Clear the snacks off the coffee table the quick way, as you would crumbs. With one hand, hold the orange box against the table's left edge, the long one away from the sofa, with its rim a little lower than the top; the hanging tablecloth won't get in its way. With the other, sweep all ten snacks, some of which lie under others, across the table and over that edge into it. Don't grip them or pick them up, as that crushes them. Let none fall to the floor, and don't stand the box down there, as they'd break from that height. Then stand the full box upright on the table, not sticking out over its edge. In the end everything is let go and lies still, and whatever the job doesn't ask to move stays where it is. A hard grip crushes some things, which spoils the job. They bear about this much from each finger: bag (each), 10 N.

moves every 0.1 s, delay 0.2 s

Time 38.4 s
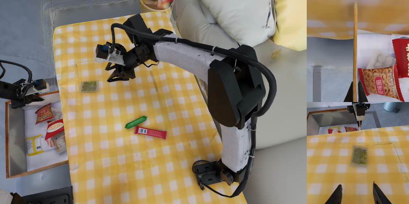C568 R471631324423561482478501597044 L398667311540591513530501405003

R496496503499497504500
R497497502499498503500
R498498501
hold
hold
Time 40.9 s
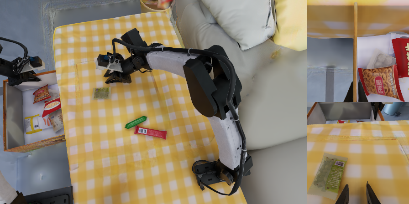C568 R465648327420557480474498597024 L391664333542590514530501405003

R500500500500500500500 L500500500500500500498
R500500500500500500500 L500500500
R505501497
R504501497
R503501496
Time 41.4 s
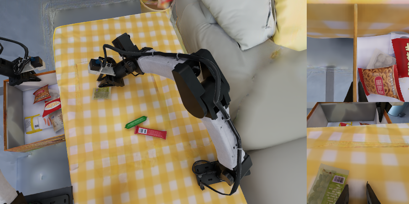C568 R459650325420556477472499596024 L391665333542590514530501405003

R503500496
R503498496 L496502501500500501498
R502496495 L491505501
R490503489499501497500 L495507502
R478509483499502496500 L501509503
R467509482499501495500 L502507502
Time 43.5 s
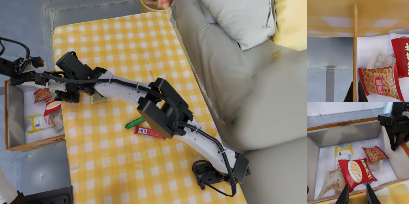C568 R420650309420559488487503599024 L390667334541590514530501405003

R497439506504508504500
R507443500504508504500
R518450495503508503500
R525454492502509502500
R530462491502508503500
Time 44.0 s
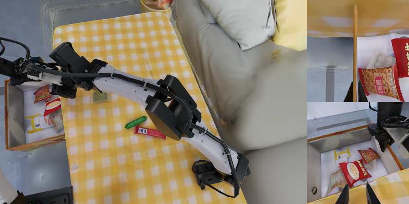C568 R423638310420560495496503600024 L390667334541590514530501405003

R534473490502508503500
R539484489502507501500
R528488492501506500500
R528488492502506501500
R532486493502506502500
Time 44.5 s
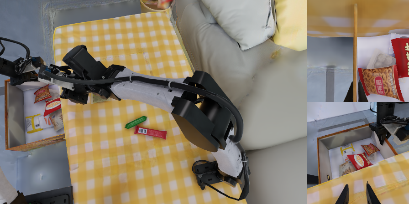C568 R436631304420560499500502600024 L390667334541590514530501405003

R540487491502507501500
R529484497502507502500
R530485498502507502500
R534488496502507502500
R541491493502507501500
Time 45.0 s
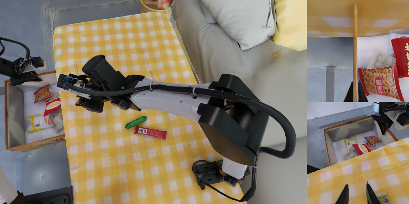C568 R449631298420560501503502600024 L390667334541590514530501405003

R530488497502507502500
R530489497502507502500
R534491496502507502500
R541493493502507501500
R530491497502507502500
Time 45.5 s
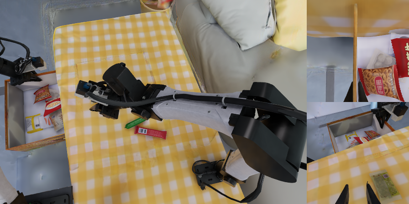C568 R463630293420560504506502600024 L390667334541590514530501405003

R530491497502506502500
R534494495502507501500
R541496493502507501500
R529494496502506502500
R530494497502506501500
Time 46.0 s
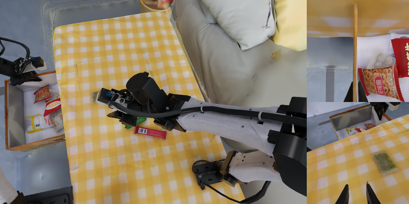C568 R477630289420560507510502599024 L390667334541590514530501405003

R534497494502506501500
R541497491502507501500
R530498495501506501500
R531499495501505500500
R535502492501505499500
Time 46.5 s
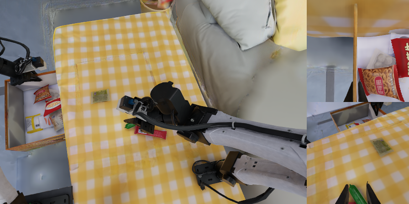C568 R491629284420559511515501599024 L390667334541590514530501405003

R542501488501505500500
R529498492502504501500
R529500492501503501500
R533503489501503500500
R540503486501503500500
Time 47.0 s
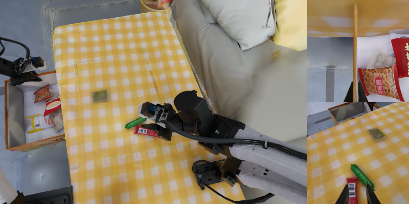C568 R505629281421559516521501598024 L390667334541590514530501405003

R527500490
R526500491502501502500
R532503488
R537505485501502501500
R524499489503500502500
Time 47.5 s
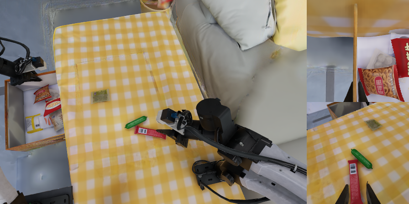C568 R519630277423560519526502597024 L390667334541590514530501405003

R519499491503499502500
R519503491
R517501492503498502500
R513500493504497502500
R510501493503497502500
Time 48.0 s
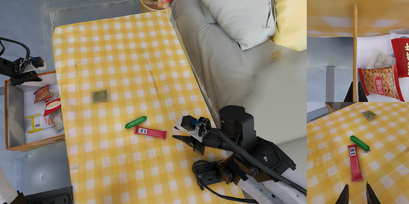C568 R531630273423560523530502595024 L390667334541590514530501405003

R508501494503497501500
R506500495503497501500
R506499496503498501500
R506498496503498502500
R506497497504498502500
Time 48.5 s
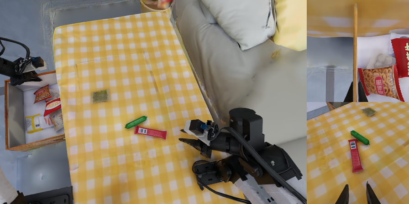C568 R536631271423560523530502595024 L390667334541590514530501405003

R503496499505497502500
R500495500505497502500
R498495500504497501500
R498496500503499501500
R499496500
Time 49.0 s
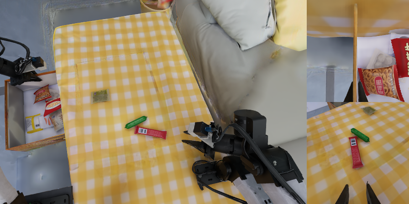C568 R539631270423559523530502595024 L390667334541590514530501405003

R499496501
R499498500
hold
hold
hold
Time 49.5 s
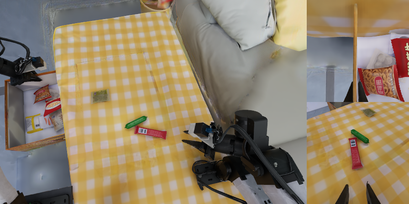C568 R539630270423558524529500596024 L390667334541590514530501405003

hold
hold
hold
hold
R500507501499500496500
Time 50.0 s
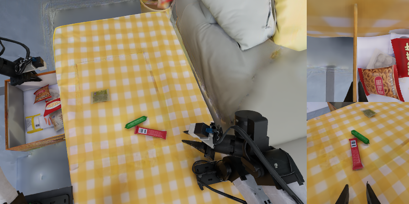C568 R538630270422558524529500596024 L390667334541590514530501405003

R499515500498501492500
R500530500495503485500
R502544500491507479500
R504554501488510475500
R507556503489513474500
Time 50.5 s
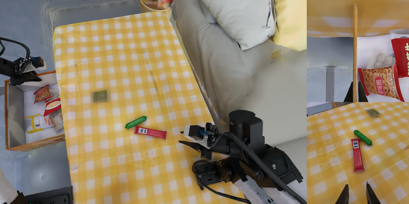C568 R535632269424562521524496597024 L390667334541590514530501405003

R506546506492513478500
R504537508495511483500
R499528510497509489500
R496526508497508492500
R488521508498507496500
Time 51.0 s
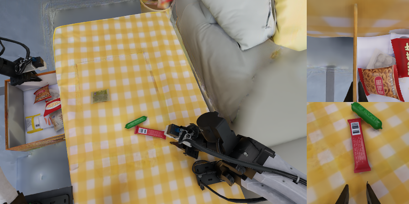C568 R531645270440578518528499596024 L390667334541590514530501405003

R483517509499508500500
R480514511500510502500
R480513512501513503500
R481513513501516504500
R482514516502518505500
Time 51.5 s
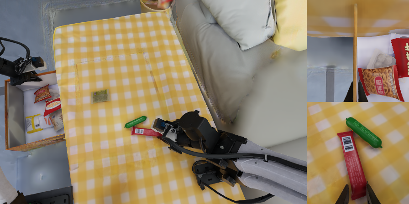C568 R519648275436574522532499595024 L390667334541590514530501405003

R484514519503520507500
R486515521504520507500
R489517523502520503500
R489517525501519500500
R486514528501517497500
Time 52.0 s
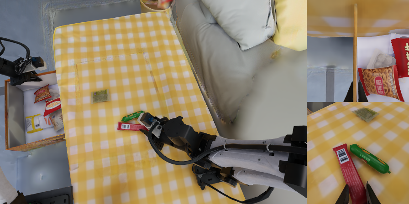C568 R503647281428558538547500588024 L390667334541590514530501405003

R485514530500516495500
R485513530500512495500
R484513530500509495500
R494514521500506494500
R495514519500504494500
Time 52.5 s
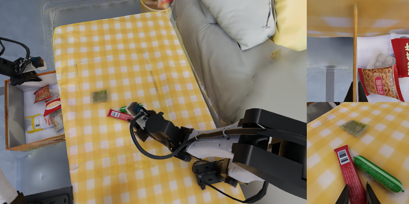C568 R492648291432555549559502581024 L390667334541590514530501405003

R496514520500503494500
R494513522500503494500
R500514516499502494500
R500512513499501494500
R500511512500500494500
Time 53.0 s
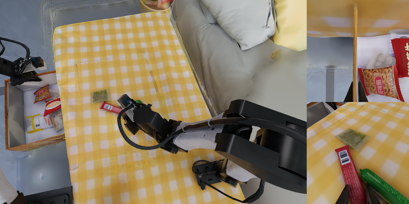C568 R485648297434555550561502579024 L390667334541590514530501405003

R499510512500500495500
R500510511500500495500
R500509511500501496500
R499508511500501496500
R499508512500501496500
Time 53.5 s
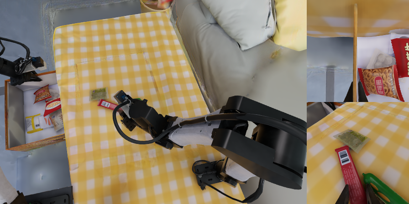C568 R482648299434557550561501579024 L390667334541590514530501405003

R500508511501500496500
R502508509501500496500
R504508508501500496500
R504508507500501497500
R504508507500501497500
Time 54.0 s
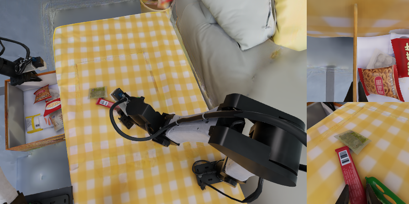C568 R480648301435557550561501579024 L390667334541590514530501405003

R504508507500501497500
R505508506500501497500
R505507503500501497500
R505507502500501497500
R505507501500501497500
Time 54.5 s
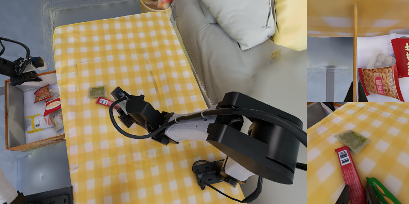C568 R480648302434557549561501580024 L390667334541590513530501405003

R505506501
R505506501
R505506500
R505498500
R506490499
R509474498
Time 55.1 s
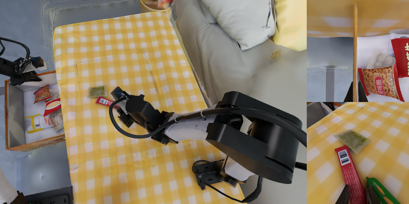C568 R480648302435557549560500580024 L390667334541590513530501405003

R510459497
R509457502502494503500
R505455507504487508500
R505463509504479509500
R504473503502472507500
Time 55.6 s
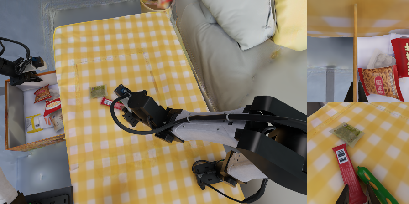C568 R487644303440565548561497579024 L390667334541590513530501405003

R504479499501467506500
R502477498502465508500
R496470501504463511500
R494468503505463512500
R495471504505463512500
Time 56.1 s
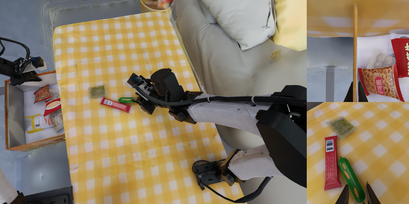C568 R496643310432567529540502592024 L390667334541590513530501405003

R497472504506463512500
R497471506507463513500
R497470508509463514500
R498470511511464515500
R499472514512465516500
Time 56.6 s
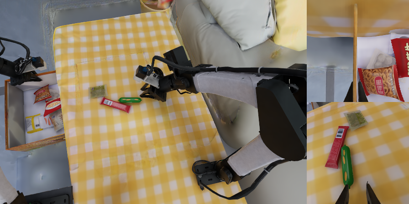C568 R503642313427568496505512599024 L390667334541590513530501405003

R499473516513468517500
R497476517514471517500
R496478516515476516500
R492481513515483515500
R492482512512486513500
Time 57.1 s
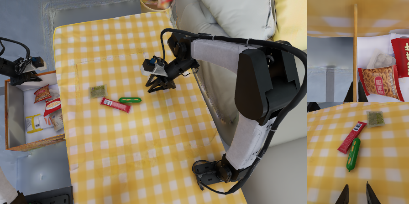C568 R509640317430563466468516594024 L390667334541590513530501405003

R494483510508488510500
R495485512508489510500
R496487512508489509500
R497487512507489509500
R495489511508491508500
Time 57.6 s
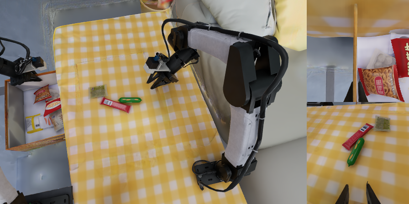C568 R510638319433560456452510587024 L390667334541590513530501405003

R494491509508495507500
R493490506507497506500
R493489504505499504500
R493490505504499504500
R493490504504500504500
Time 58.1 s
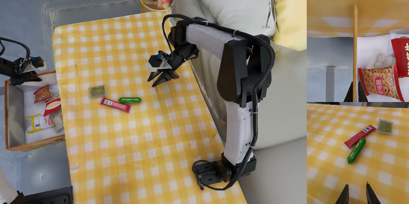C568 R511637321434558452444505583024 L390667334541590513530501405003

R494491503503500503500
R495493501502500503500
R495493501502500503500
R496493501
R497493501
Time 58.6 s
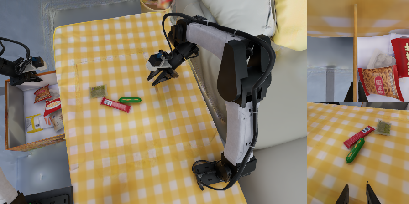C568 R511637322434558453444503583024 L390667334541590513530501405003

R498494501
R499494501
R499495501
R500495501
R500496501
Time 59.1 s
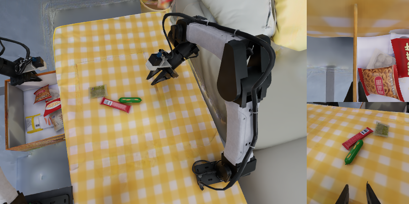C568 R510636322432557454444502583024 L390667334541590513530501405003

hold
hold
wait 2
R499509499 L499500495
R498518499 L497500490
R496531495498498499500 L499500479
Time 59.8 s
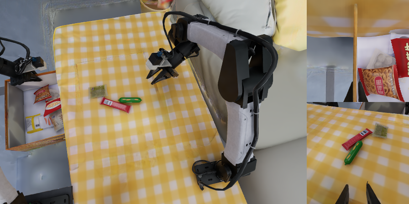C568 R510635323432558455444500583024 L390667334541590514530501405003

R495544487495497497500 L501494472
R497542484492497497500 L499484481
R496543478490496496500 L499478482504500502498
R495538476491496496500 L500480479505500502498
R490535473492494496500 L502483471503500502498
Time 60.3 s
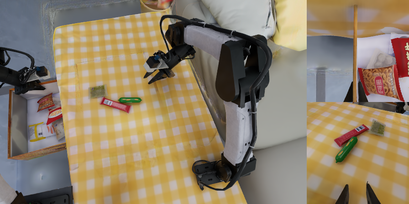C568 R507640325431559457443493582024 L393672326542590510529497404003

R486534469491493496500 L503486468
R481533464491492495500 L503488472
R478531460492492495500 L504489476
R475528458491497495500 L504489484
R475524458490502495500 L505489490
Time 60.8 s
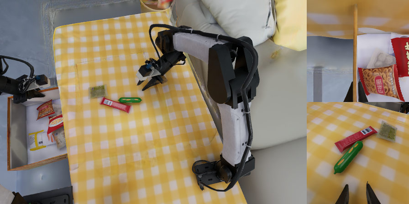C568 R500645319435559452436491576024 L396670316541591512529499404003

R475516458489507494500 L503489494
R475509461490510493500 L502489496
R474510459488512491500 L501490497
R475510460487514491500 L501490497
R475511462486515490500 L501490497
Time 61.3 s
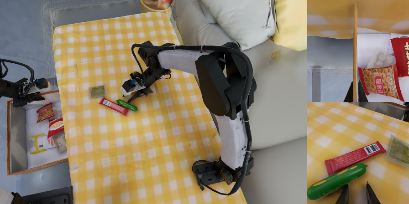C568 R486649307432557454437487576024 L397669313540591512530500404003

R476511464486516489500 L501490497
R476513468486517488500 L501491499
R475515471487518488500 L500494500
R475516474488518488500 L500496500
R475518476489519488500 L501498500
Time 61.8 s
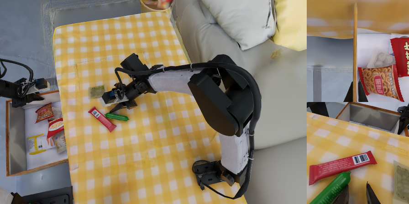C568 R470648296425554461448488584024 L397668313539591513530501404003

R474517480491518489500 L501498500
R473518482492518489500 L501499501
R472520485493517490500
R469521488494516490500
R466522492495514491500 L502499501
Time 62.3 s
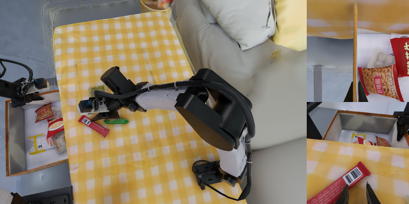C568 R455647287421554470460493592024 L397667313539591513530501405003

R464525495496513492500
R466527495496512492500
R467527495497511493500
R469526496497509493500
R472527496497508493500
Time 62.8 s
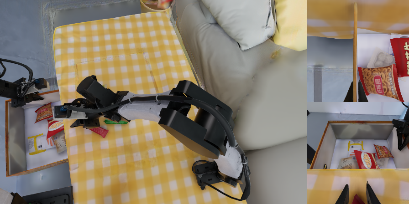C568 R439646282420554476469496595024 L397667313539591513530501405003

R479517498498507493500
R484507498498507493500
R493492501499506494500
R499483503499505495500
R504475503499505496500
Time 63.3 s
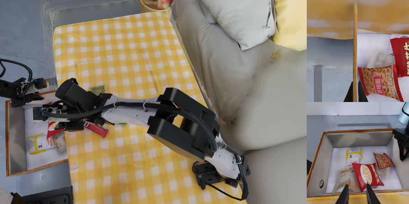C568 R428643279420556478473499596024 L397667313540591514530501405003

R500469505501504499500
R504461512502504502500
R512464518502503501500
R519469520
R526481528
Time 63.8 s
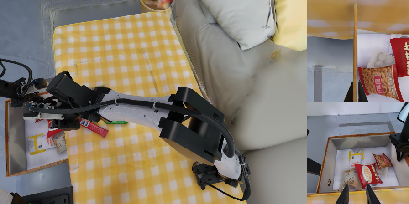C568 R430633279422559478474502596024 L397667313540591514530501405003

R530492532501500501500
R536505531
R531516520499498496500
R532519517499497496500
R534517518499497497500
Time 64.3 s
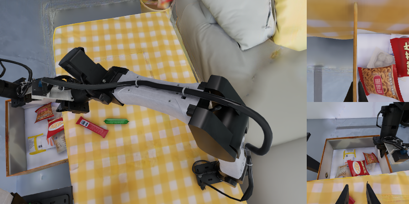C568 R439623291420557481476499597024 L397667313540591514530501405003

R539515522499497497500
R531512519499498498500
R530511518500497499500
R533513517499496498500
R538514520499496498500
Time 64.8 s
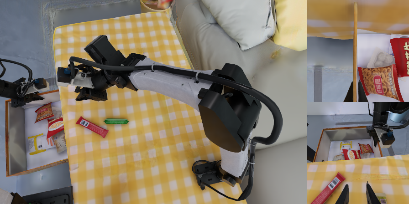C568 R450625301421558479474499597024 L397667313540591514530501405003

R531512518499497499500
R530511517500497499500
R532512516499496499500
R534511520499496499500
R527509520
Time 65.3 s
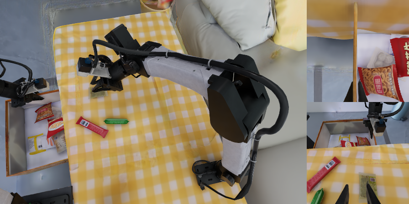C568 R462627309422558476471501596024 L397667313540591514530501405003

R520507519502497501500
R516509515501497501500
R516513514
R515515513
R512517511498498498500
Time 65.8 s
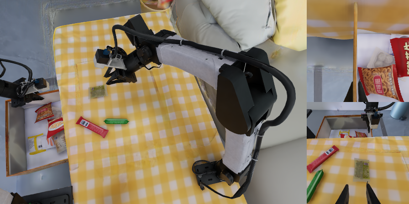C568 R472626317422558475469499595024 L397667313540591514530501405003

R510520508497498498500
R509521508497499498500
R509521507497499498500
R509520507496500498500
R509520508496500498500
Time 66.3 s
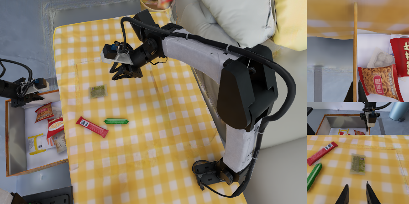C568 R476625321422558475467497594024 L397667313540591514530501405003

R508521506496500497500
R505521504496500497500
R503520502496500497500
R502520501496500497500
R502521501495500497500
